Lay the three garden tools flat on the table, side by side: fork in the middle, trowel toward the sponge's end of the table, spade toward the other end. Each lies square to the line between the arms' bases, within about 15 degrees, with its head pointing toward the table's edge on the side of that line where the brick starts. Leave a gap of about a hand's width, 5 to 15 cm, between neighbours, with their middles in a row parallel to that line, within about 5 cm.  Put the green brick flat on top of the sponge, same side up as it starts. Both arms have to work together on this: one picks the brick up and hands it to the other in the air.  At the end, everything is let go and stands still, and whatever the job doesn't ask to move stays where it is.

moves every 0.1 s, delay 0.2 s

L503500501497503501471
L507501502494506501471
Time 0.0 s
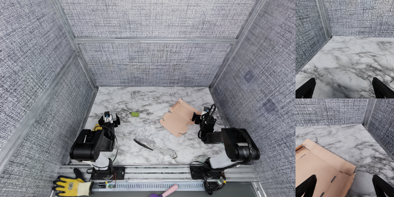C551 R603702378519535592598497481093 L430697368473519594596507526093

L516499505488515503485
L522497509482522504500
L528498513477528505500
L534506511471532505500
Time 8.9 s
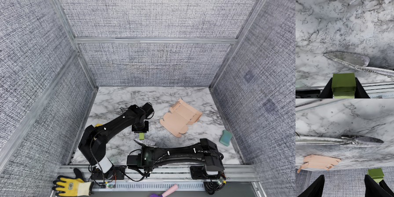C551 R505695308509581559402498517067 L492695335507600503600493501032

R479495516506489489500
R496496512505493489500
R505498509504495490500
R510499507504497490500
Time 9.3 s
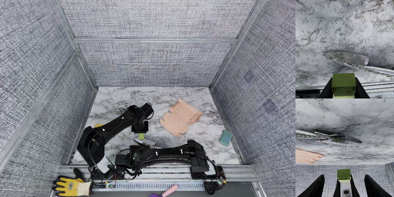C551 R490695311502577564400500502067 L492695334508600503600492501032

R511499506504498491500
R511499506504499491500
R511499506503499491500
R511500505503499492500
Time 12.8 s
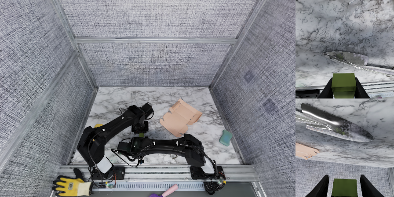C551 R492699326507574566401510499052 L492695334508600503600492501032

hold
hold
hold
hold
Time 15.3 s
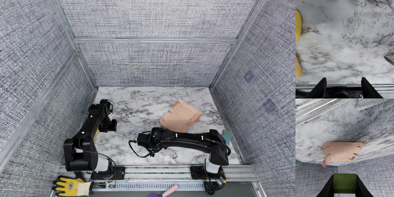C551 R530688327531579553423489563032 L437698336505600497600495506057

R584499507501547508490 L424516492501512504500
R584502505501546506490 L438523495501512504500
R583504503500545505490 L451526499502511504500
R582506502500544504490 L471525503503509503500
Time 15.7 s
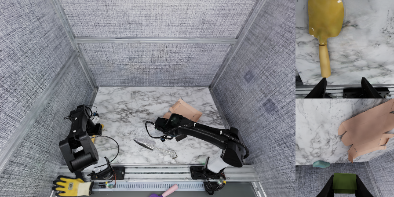C551 R557685334545582535465480591032 L413702330504600497600496504057

R580509501500543503490 L485524505502507503500
R578512500499542502490 L492515505502504502500
R576514500498540503490 L493507505502502502500
R574517502496539504490 L493501505503501502500
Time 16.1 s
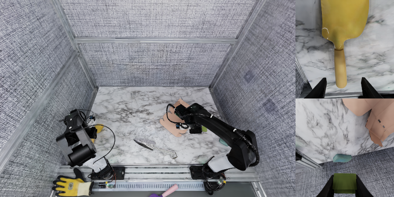C551 R586686337553584510514479597032 L405710329503600496600497497057

R572519503494538505490 L495501503
R570521506492536507490 L496501502
R569520510494536508490 L496501501
R566520510497534508490 L496500500
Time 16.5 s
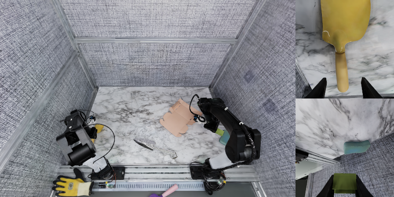C551 R613689337548585480559485579032 L404711330502600498600498495057

R561522508497532508490 L497500500
R542530504497522507490
R525537501497515507490
R507543498497508506490
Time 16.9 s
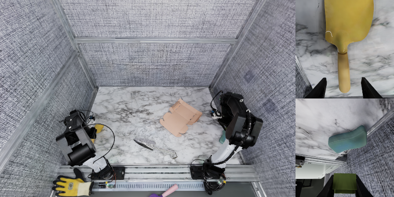C551 R637695341531587461586492550032 L403711330501600499600499495057

R499547502498504504490
R497544501498502503490
R497538500498502502490
R498526500
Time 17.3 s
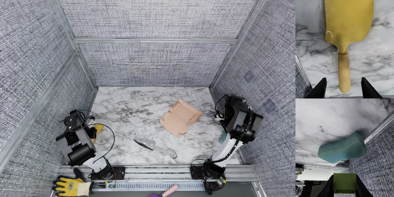C551 R642705341523587456591498542032 L403711331501600499600499495057

R498517499
R497512498
R496510496
R496510495497501502490
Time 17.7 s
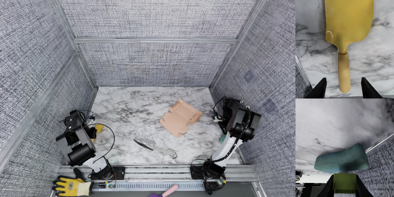C551 R642711342522587457591498542032 L403711331501600499600499495057

R496509495497501502490
R497506497
R498502498
R499500500
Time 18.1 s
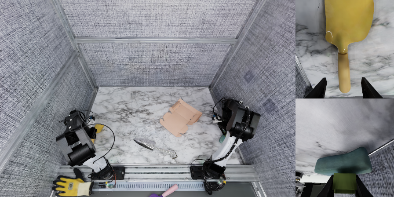C551 R642713341521587455591500542032 L403711331501600499600499495057

hold
hold
R499502499 L500505500
R499504498 L500510500
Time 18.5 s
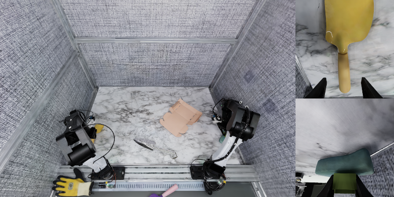C551 R641714341520587454591500541032 L403711331501600499600499495057

R498506497 L499519500499498500500
R498506497 L498526500
R499504497500500500525 L497524502501497501488
R499502497500500500525 L496520503502496502488
R498495499501500500522 L495510505503497502494
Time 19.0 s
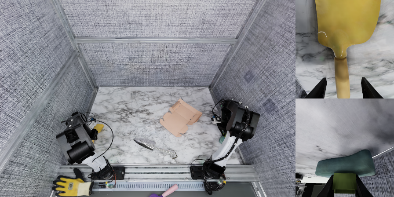C551 R641715340521587454591500541033 L404717329503600496600497495054

R500489505 L495505505502497502500
R499470510505500497500 L496501504502498501500
R497450514508500496500 L498501502
R478439516510497497500 L499500501
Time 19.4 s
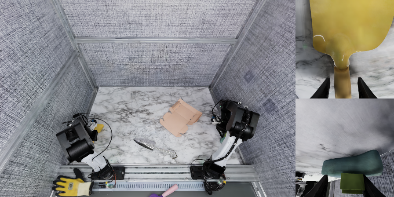C551 R640715339520586453591502541055 L403721330502600497600498496045

R458435511511493499500 L499500501
R433454501509489503500
R421474495507487507500
R416490489505487509500
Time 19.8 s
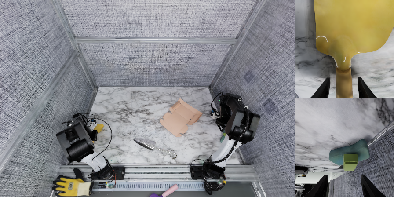C551 R633701345525589463589494546055 L403721330501600498600499497045

R416497489504487510500
R417498490505488509500
R417497490506488509500
R417498487507489510500
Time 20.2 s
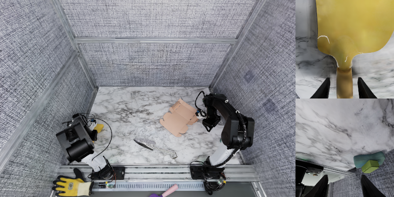C551 R606698343525592471578498562055 L402721330501600498600499498045

R418500485508490510500
R419501483509490511500
R419502483510491511500
R419503481510491512500
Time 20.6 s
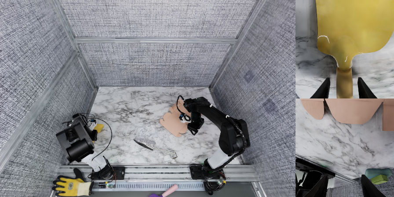C551 R579699337523595479565502576055 L402721330501600498600499498045

R419504479510491513500
R419505476509491514500
R419506475509491515500
R420507476508491514500
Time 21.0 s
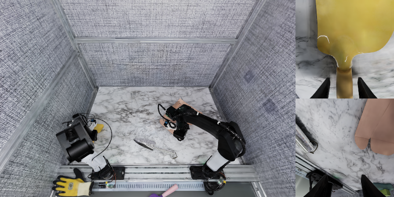C551 R554701328518598489550501586055 L402721330501600498600499498045

R419508477507491514500
R430513485506493513500
R441516492506496513500
R462517500504499511500
